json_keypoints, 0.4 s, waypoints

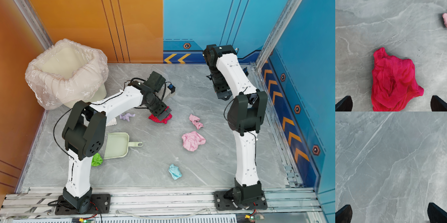R 452 -288 134, 6 -40 -91, -99 -12 -1, 91. L 392 5 74, 27 -31 -91, -78 -63 -2, 92. Camera -110 1 851, 53 -3 -85, -3 -100 2
{"right": {"points": [444.8, -240.2, 243.3, 507.1, -281.7, 134.3, 396.8, -294.7, 132.8]}, "left": {"points": [360.1, 42.2, 184.0, 348.4, -29.8, 73.5, 435.7, 40.3, 75.3]}}

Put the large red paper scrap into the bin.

{"right": {"points": [444.4, -251.9, 249.4, 505.8, -293.7, 139.9, 395.1, -306.3, 139.4]}, "left": {"points": [356.9, 37.6, 171.7, 340.8, -35.1, 62.1, 431.0, 31.7, 62.1]}}
